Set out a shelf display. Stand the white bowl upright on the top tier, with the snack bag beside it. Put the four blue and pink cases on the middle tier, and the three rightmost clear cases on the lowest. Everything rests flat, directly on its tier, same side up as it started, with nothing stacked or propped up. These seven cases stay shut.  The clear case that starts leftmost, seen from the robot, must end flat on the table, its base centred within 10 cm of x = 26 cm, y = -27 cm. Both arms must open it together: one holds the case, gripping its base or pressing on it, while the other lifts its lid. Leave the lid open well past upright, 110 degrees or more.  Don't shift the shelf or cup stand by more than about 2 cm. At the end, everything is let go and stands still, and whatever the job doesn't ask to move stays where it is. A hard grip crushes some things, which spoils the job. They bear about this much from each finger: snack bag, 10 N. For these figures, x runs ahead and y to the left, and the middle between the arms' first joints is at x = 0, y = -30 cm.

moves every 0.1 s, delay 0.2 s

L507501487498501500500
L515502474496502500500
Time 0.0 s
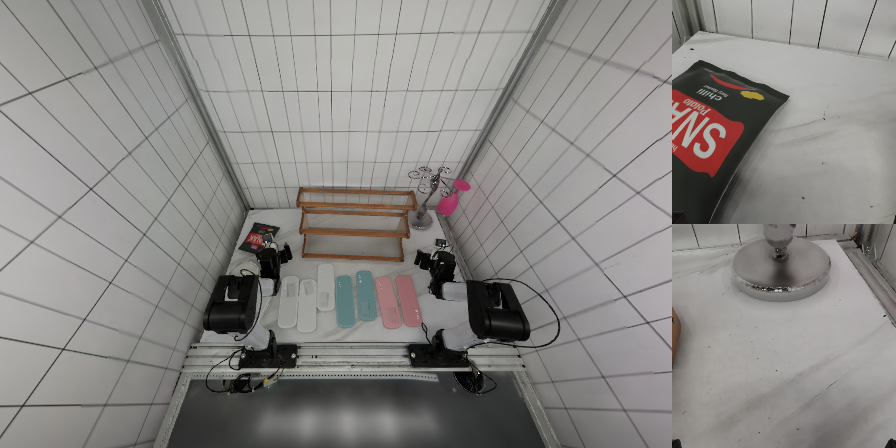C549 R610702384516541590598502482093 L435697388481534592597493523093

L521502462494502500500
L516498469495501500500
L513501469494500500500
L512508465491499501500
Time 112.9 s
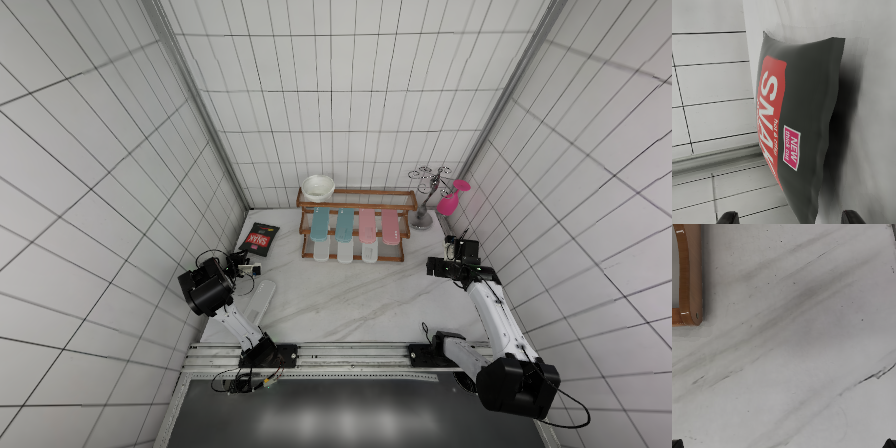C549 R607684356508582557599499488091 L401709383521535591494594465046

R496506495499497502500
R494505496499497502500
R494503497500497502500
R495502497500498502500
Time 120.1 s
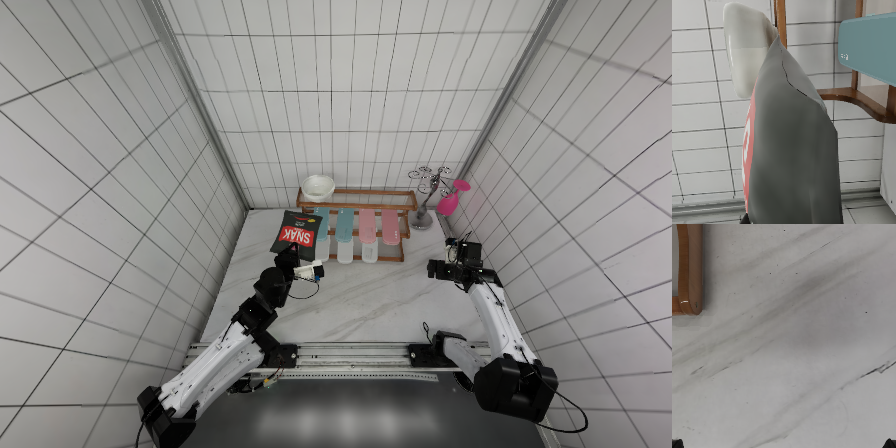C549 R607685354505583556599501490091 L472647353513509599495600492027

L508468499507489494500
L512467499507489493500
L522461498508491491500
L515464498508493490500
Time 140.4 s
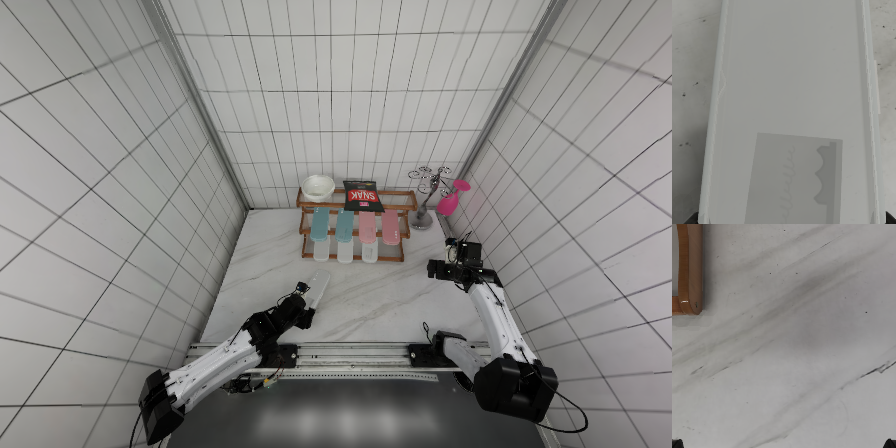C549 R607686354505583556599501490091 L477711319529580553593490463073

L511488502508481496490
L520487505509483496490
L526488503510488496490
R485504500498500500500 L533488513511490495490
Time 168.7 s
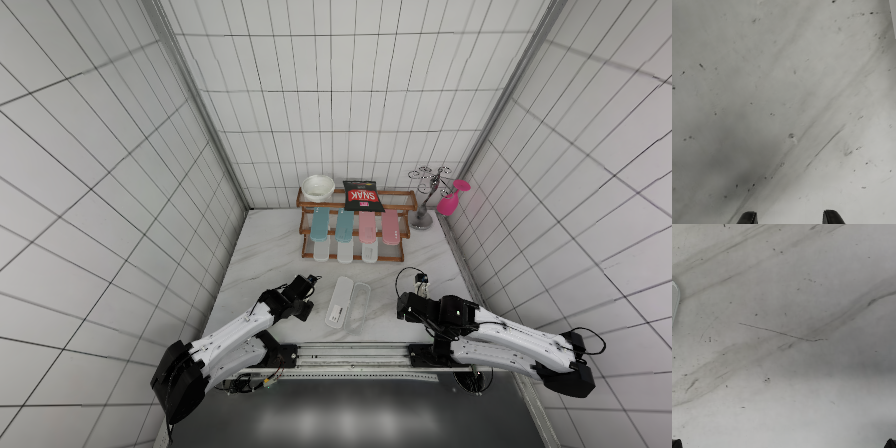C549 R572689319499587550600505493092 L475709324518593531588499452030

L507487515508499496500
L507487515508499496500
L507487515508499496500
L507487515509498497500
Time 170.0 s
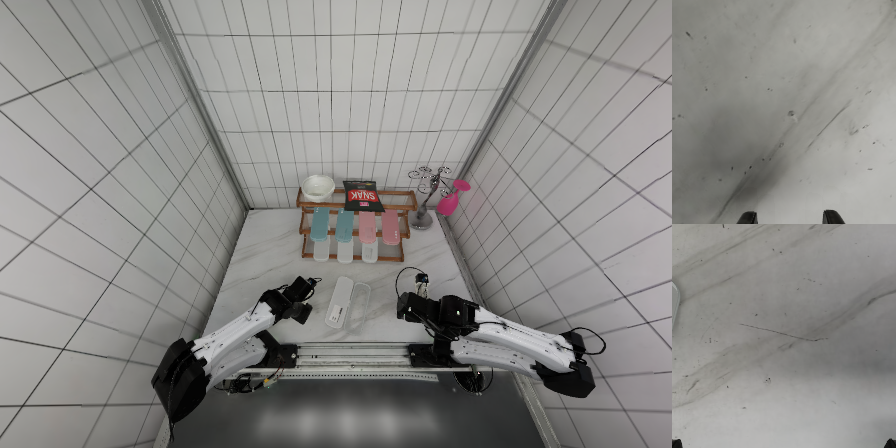C549 R572689319499587550600506492092 L473711321515596525587499452030

L507489514507499496500
L507489514508499496500
L507489514508499497500
L507489515508499497500
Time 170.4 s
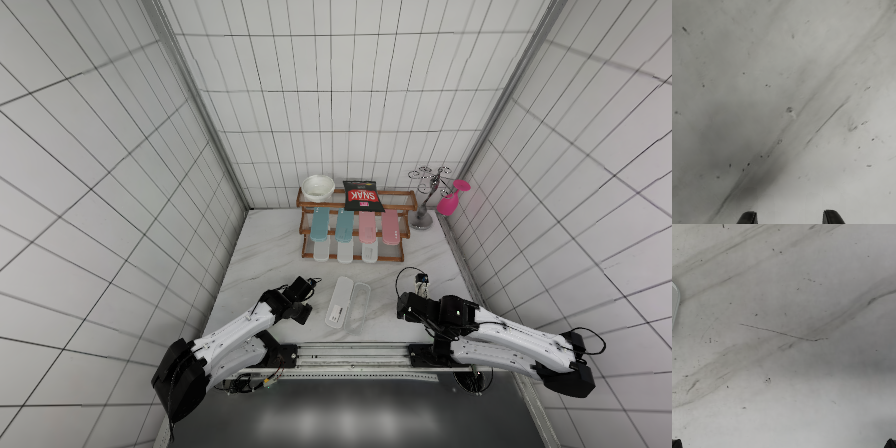C549 R572689319499587550600506492092 L473712321515596525587498451030

L507489515508499497500
L507489514508499497500
L507489515508499497500
L507489515508499497500
L507489515508499497500
L507488515508499496500
L507488515508499496500
L507488514508499496500
L507488514508499496500
L507489514508499496500
L507489514508499496500
L507489514508499496500
L507489514508499496500
L507489514508499497500
L507489514508499497500
L506490513507499497500
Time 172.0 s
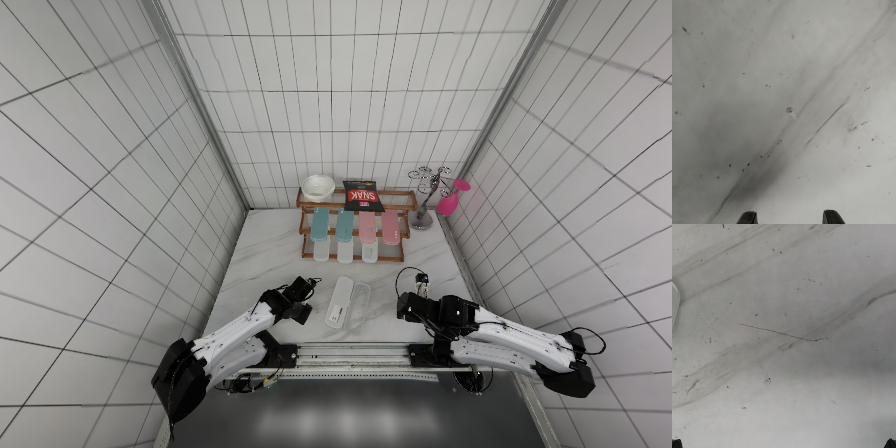C549 R572689319499587550600506492092 L473711321516595525587498451030

L505491512506499498500
L505491511506499498500
L505491511506499498500
L504491511506499498500
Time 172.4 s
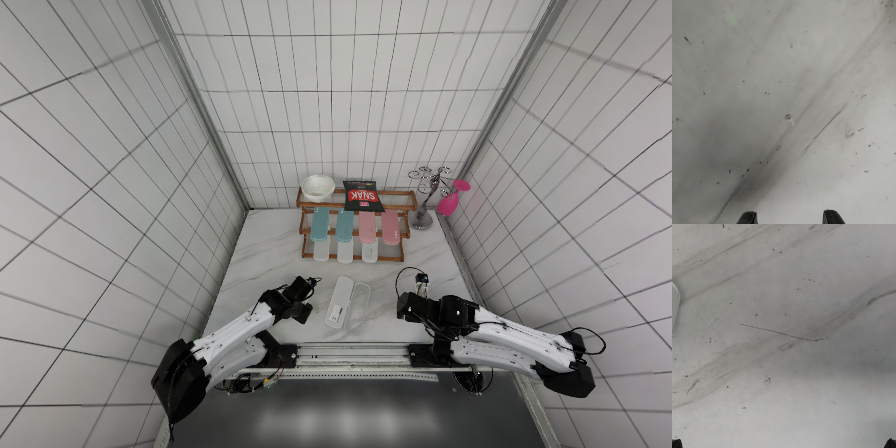C549 R572689319499587550600506492092 L474711322517595526587498451030

L504491511506499498500
L504491511506499498500
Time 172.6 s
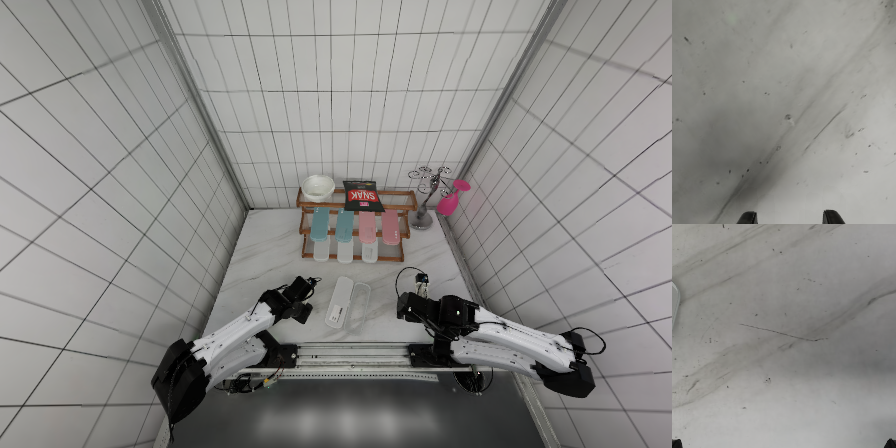C549 R572689319499587550600506492092 L474711322517595526587498451030

done
